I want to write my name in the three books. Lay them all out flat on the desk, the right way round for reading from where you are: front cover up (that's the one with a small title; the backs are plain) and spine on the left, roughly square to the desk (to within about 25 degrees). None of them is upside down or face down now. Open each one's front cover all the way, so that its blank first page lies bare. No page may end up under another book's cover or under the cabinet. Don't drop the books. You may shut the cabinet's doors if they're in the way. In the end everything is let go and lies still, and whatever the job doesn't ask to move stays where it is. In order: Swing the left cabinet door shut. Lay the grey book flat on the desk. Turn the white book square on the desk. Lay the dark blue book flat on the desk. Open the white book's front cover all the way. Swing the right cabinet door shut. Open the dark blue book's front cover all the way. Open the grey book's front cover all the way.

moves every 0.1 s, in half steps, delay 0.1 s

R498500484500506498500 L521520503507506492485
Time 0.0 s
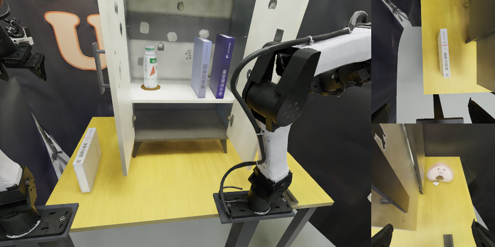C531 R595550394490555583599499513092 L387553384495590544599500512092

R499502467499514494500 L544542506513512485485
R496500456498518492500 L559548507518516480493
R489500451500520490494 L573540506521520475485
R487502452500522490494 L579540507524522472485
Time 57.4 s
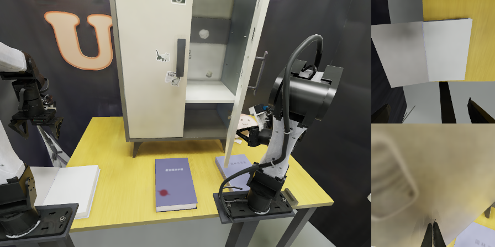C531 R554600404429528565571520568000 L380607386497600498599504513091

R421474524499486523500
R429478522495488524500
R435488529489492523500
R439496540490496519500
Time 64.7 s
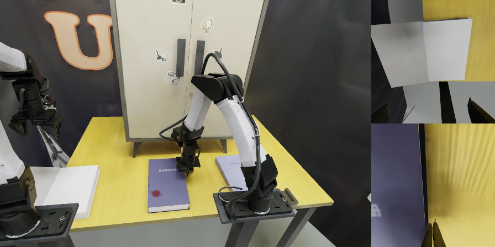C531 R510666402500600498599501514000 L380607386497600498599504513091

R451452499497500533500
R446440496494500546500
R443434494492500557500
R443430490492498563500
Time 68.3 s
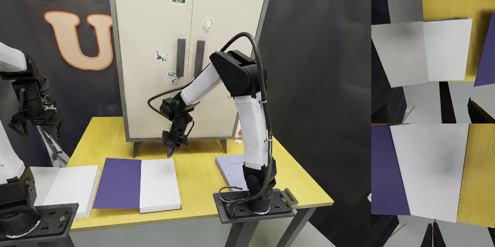C531 R493633400476597493596525512000 L380607386497600498599504513091

R572494509504494501500
R577496507504492499500
R592498510506494499500
R570496509506492499500
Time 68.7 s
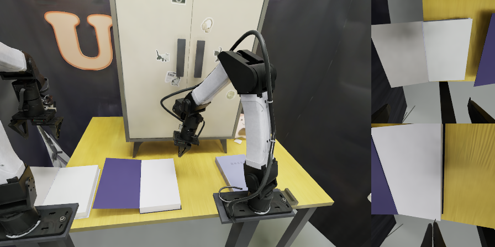C531 R505634402478597493597523512000 L380607386497600498599504513091

R571496507506492499500
R577496507506492499500
R594500508503494497500
R573498504504492499500
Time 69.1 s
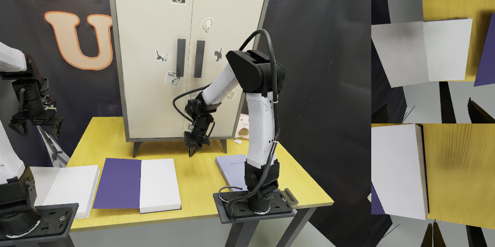C531 R516635404479598494597521512000 L380607386497600498599504513091

R572498502504490499500
R578498501503490497500
R593500504503492497500
R569498499503492497500
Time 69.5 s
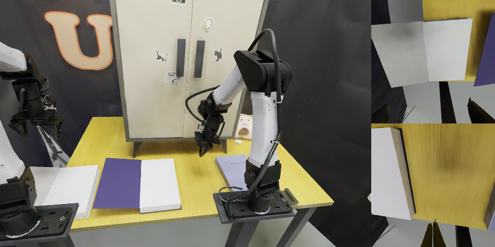C531 R526636406481598494597520513000 L380607386497600498599504513091

R571500496503490497500
R575500498503490497500
R592502500503492495500
R570500495503492497500
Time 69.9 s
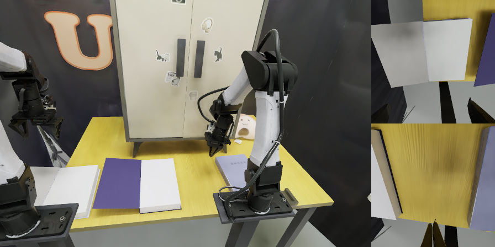C531 R539637409483598495598517514000 L380607386497600498599504513091

R570502493501490496500
R576504493501490496500
R590508498501492496500
R569506497499492496500
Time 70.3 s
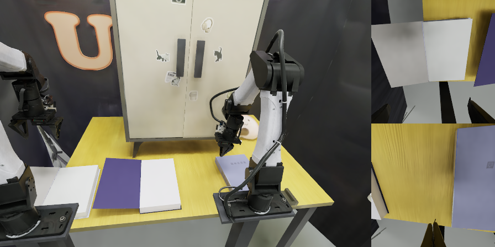C531 R551637410486599497598514515000 L380607386497600498599504513091

R567510497499490496500
R573512504500490498500
R587512515502492498500
R567508514502492498500
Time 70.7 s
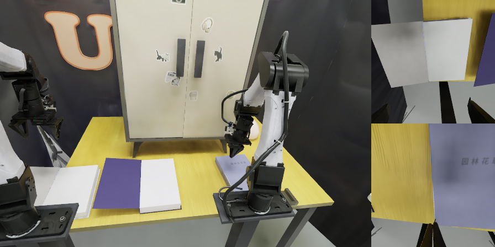C531 R563639411488599496598512516000 L380607386497600498599504513091

R565506514502490498500
R569508515500490498500
R584512520502492498500
R564510512502492498500
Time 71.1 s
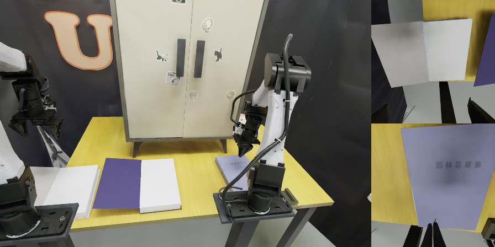C531 R574640415490599496598510517000 L380607386497600498599504513091

R565510514500492498500
R568510520500492498500
R581512525502492498500
R565510514500492500500
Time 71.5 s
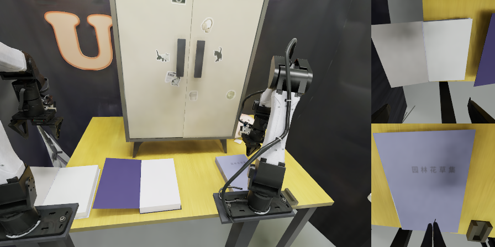C531 R583642418492600497598509519000 L380607386497600498599504513091

R554508511500492500500
R545508510500492500500
R545508510
R543508507
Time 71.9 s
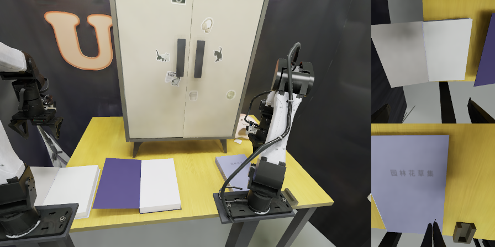C531 R592643422494600497598507521000 L380607386497600498599504513091

R535506502
R529506500
R525506501
R524506499
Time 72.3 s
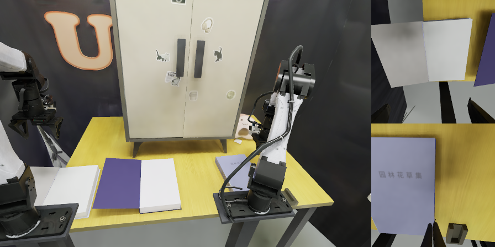C531 R596644423494600497597507522000 L380607386497600498599504513091

R524506499
R526506498
R520504498500498500500
R515504495
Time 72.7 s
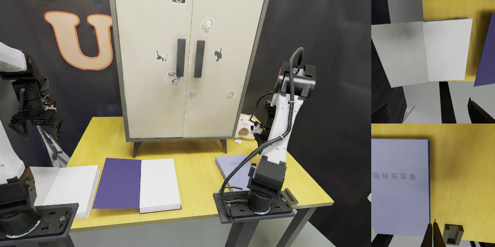C531 R599644424494600497597507522000 L380607386497600498599504513091

R509504494
R509504494
R509504494
R509504494
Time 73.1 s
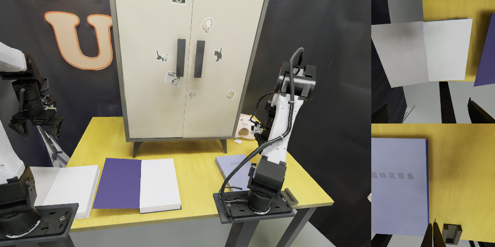C531 R599644424495600497597506523000 L380607386497600498599504513091

R507504494
R503502497
hold
hold
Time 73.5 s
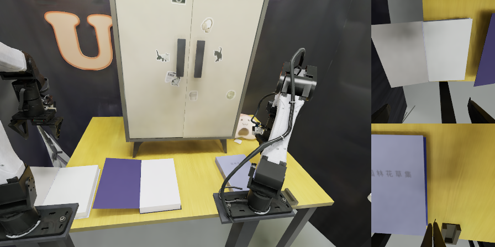C531 R600644423494600496597506523000 L380607386497600498599504513091

hold
R500530492
R503558485
R498570474
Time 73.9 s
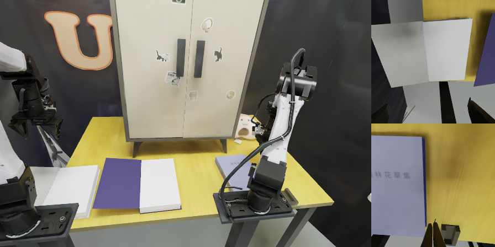C531 R602647425496600499597504523000 L380607386497600498599504513091

R490580457491502506500
R491584459493502506500
R492574465495502505500
R486568464495502505500
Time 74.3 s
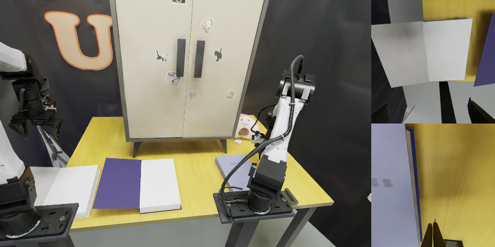C531 R602660421495600497597506522000 L380607386497600498599504513091

R481564471
R470546474
R457528471495500505500
R454506477
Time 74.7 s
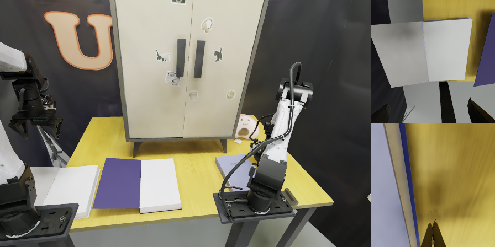C531 R601668418494600497598506521000 L380607386497600498599504513091

R454492486
R455478492
R461464499
R456454497502500508500
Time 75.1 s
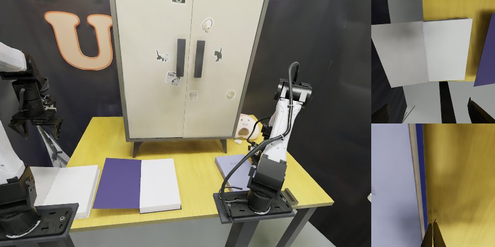C531 R597668415494600495598507521000 L380607386497600498599504513091

R455450500501500514500
R448448497498500529500
R442446499495500542500
R444440506499500549500
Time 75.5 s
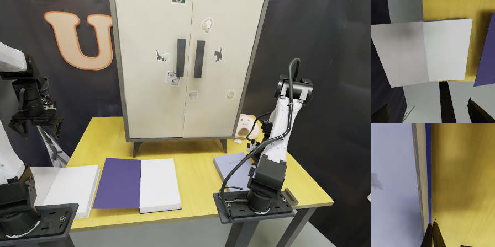C531 R592662412484598489596518519000 L380607386497600498599504513091

R448438516503500551500
R444432515504500546500
R435428512505500542500
R422416507509500531500
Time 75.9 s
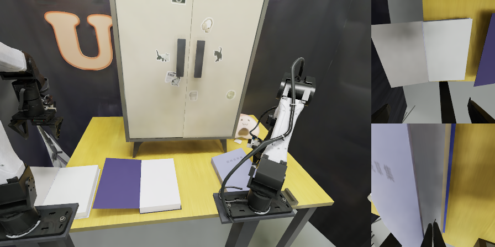C531 R588655412465593485591537517000 L380607385497600498599504513091

R411402504511500520500
R393392499512498508500
R381394492509500502500
R385418483504504499500
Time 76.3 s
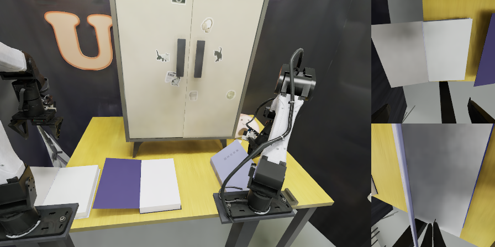C531 R576642412459590487588543520000 L380607385497600498599504513091

R395438478501506496500
R403454477501508494500
R433468484501508496500
R435476484501510496500
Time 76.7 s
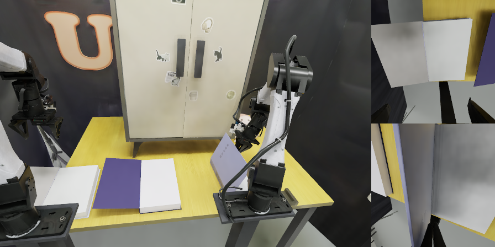C531 R559632409462592487589540523000 L380607385497600498599504513091

R426482482501508494500
R423482478501506494500
R423484478503506493500
R425488478502510491500
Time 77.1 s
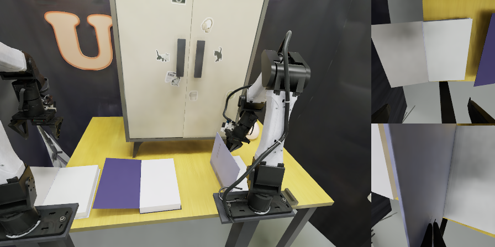C531 R550632407464593488590538523000 L380607385497600498599504513091

R447470475501510487521
R472452477501512485521
R522420489506516480540
R551400491505516476536
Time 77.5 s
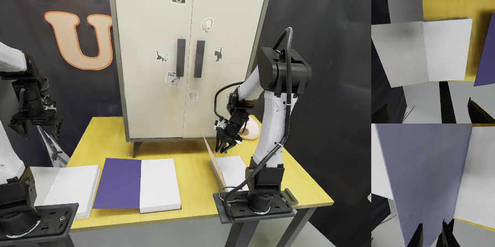C531 R543627404469594489592533520028 L380607385497600498599504513091

R569384507511514475540
R581376521517514474540
R559416518516508480526
R534454513513502487509
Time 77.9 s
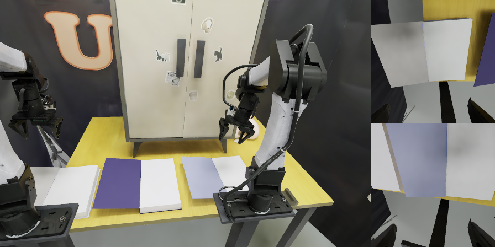C531 R552611403478597491596523513088 L380607385497600498599504513091

R513482503507498492500
R508486498505500495500
R506486501505500495500
R504486501505500495500
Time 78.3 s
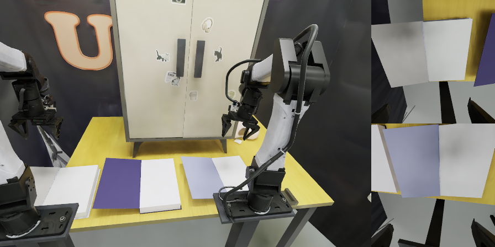C531 R555608404481598493597520513092 L380607385497600498599504513091

R504486501505500497500
R501488504506500499500
R500494502
hold
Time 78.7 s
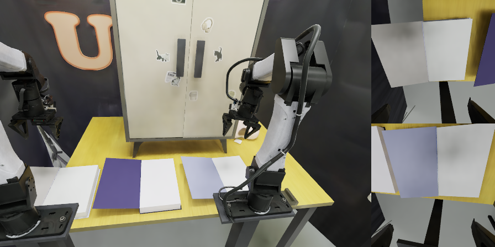C531 R555607404483598495597518514092 L380607385497600498599504513091

hold
hold
hold
hold
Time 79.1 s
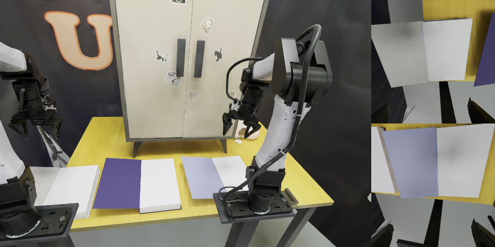C531 R555607404483598495597518514092 L380607385497600498599504513091

hold
hold
hold
hold
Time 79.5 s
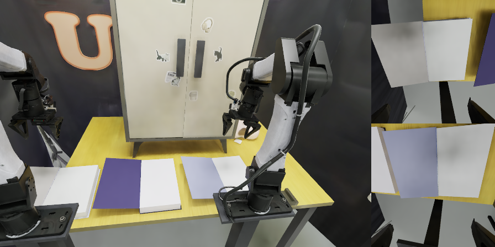C531 R555607404483598495597518514092 L380607385497600498599504513091

hold
hold
hold
hold
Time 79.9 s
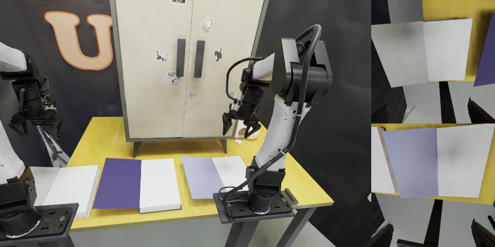C531 R555607404483598495597518514092 L380607385497600498599504513091

done
